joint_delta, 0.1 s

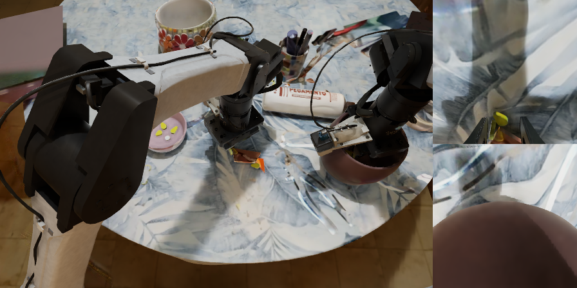R joints -1 102 69 -58 0 -106, 309 -258 57, -2 0 -100, 97 25 -2, 23. L joints -38 130 101 -62 0 -71, 341 -12 18, -1 1 -100, 55 -83 -1, 33. Camera 54 6 556, 46 3 -89, 3 -100 -1

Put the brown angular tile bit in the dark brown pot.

R498493507495500498477 L500503488511499496496
